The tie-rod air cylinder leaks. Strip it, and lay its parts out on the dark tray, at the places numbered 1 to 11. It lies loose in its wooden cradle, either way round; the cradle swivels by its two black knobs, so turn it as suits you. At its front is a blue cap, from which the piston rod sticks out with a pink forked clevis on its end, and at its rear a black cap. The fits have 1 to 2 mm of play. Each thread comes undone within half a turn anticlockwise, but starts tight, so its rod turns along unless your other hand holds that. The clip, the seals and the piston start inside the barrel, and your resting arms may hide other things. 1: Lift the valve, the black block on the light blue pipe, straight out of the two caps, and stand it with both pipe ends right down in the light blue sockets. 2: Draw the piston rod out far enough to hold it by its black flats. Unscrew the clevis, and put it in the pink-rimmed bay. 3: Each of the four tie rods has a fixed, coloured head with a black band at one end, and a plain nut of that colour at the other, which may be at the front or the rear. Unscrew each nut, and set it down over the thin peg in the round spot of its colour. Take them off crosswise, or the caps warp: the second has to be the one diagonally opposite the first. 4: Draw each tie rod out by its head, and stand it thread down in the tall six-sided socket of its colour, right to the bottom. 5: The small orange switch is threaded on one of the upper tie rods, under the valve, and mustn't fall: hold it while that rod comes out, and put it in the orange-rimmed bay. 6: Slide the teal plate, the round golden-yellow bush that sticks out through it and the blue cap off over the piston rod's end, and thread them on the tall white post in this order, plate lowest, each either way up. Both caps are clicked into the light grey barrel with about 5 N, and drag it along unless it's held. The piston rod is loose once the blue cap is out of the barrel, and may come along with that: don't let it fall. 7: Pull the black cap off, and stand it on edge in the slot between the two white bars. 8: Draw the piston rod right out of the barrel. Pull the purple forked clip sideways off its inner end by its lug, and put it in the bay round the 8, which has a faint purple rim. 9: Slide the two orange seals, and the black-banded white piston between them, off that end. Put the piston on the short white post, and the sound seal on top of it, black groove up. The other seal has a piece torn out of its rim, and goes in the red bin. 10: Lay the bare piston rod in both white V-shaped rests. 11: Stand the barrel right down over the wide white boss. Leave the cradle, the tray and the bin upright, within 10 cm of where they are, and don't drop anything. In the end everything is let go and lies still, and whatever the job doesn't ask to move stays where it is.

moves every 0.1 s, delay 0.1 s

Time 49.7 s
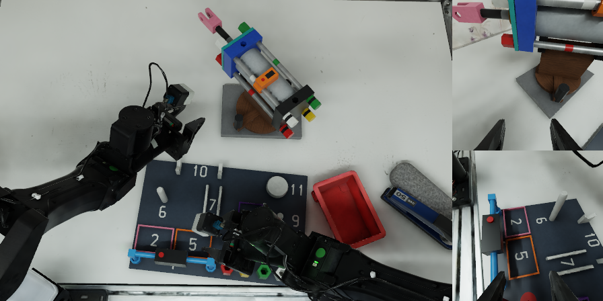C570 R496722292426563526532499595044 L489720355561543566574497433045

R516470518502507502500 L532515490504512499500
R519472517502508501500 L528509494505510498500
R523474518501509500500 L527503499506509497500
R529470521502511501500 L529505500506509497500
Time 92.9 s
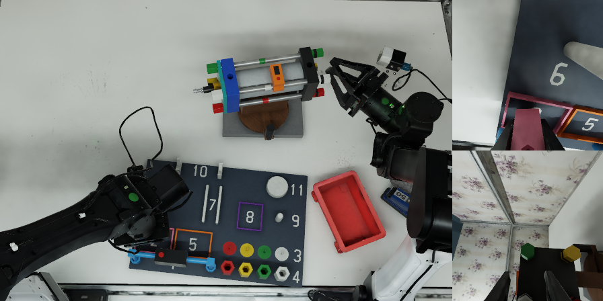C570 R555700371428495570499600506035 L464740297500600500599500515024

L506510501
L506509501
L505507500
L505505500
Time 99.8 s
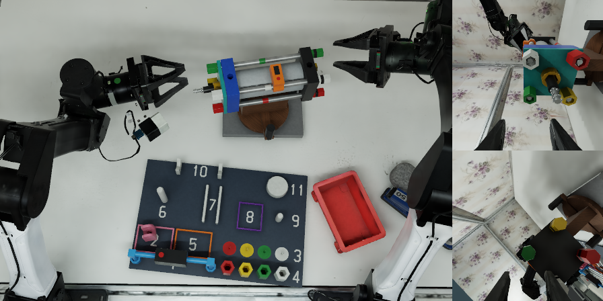C570 R557696376413539530511575435035 L485700366598495519505600502044

L505500506523502508500
L505498507523501508500
L504497507522500508500
L504496504516500506500
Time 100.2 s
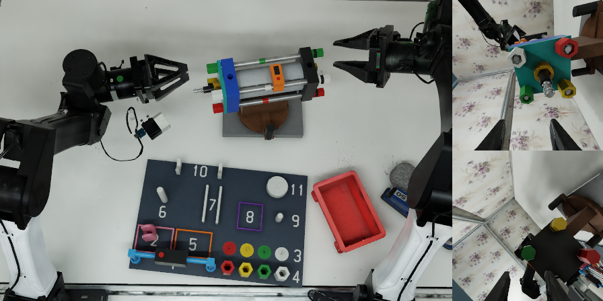C570 R557696376413539530511575435035 L486701367599498517498598520044

L502494503512500503500
L501491502508500501500
L500488503507500500500
L500488503506500500500
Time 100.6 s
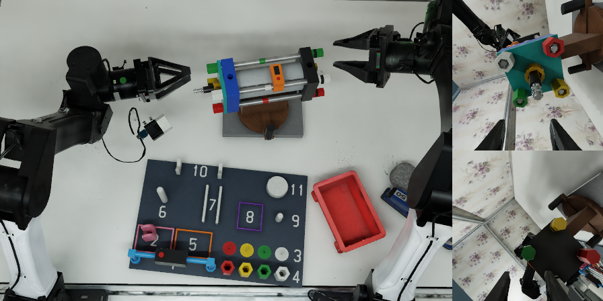C570 R557696376413539530511575435035 L487703367599501516495596527045

L500488503506500500500
L500489502505500500500
L500490501504500500500
L499493500
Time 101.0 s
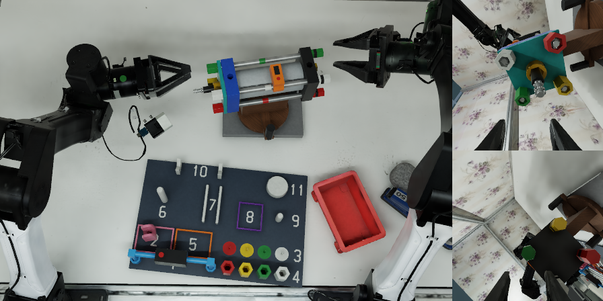C570 R557696376413539530511575435035 L487702368599500516494595531045

L499493500
L499494500
L499495500
L500497500
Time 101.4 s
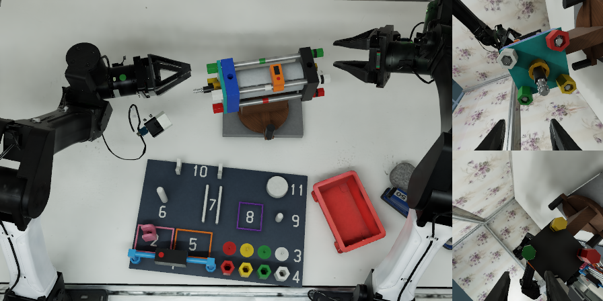C570 R557695376413539530511575435035 L487700368599500516495594532045

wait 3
L502502501499499500500
L504503502
L507504503
L509504503
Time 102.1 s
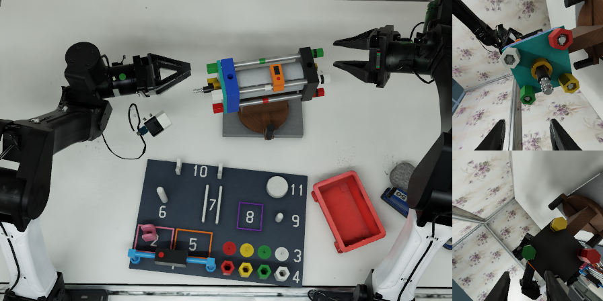C570 R557695376413539530511575435035 L487700368599500516495594533045

L511505503498499499500
L510508504497499499500
R496501501 L510509504497499499500
R492502502 L510510505496499500500
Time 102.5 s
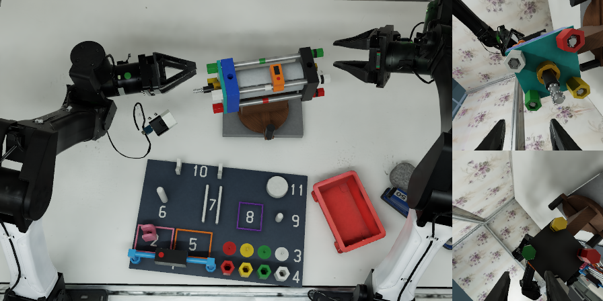C570 R557695376413539530511575435035 L490698368599499515496594534045

R488504504 L510512506496498500500
R488505506499500500500 L510514506495498500500
R489505507 L510517506494498500500
R490506508 L510518506494499500500
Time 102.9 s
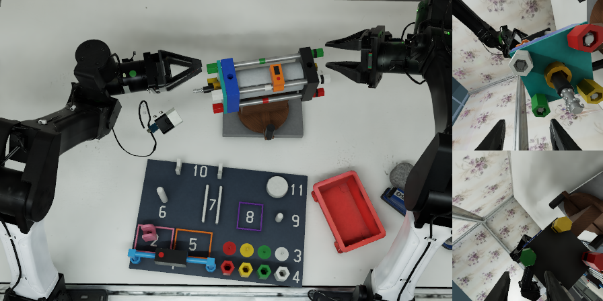C570 R553696376412539529512575435035 L493696368599498515496593536045

R494506507 L508519506494499500500
R495506506 L507517506494499501500
R496505507499502499500 L507516505494498501500
R496506506 L507515505495498501500
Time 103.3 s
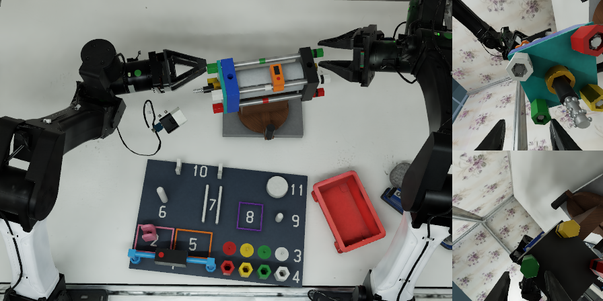C570 R550697377412538528511575435035 L495696368599498515497594535045

R495506507 L507515505495498500500
R495508507 L508514504495499500500
R495509507499502498500 L510514504495499500500
R498508506499502498500 L510514504495499500500
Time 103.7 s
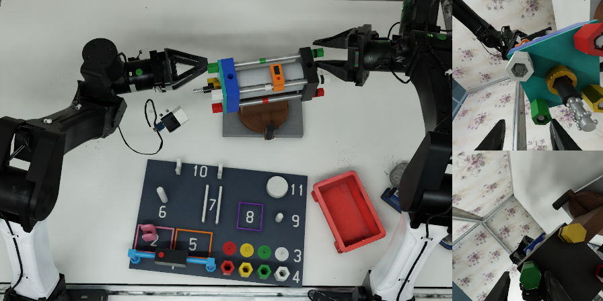C570 R547698378412537528511575434035 L495696369599498516496594534045

R501506506499502498500 L509514504495499500500
R502506505499502498500 L509514504496499500500
R502506505499502498500 L509514504496499501500
R502506505499502498500 L509514503496499501500
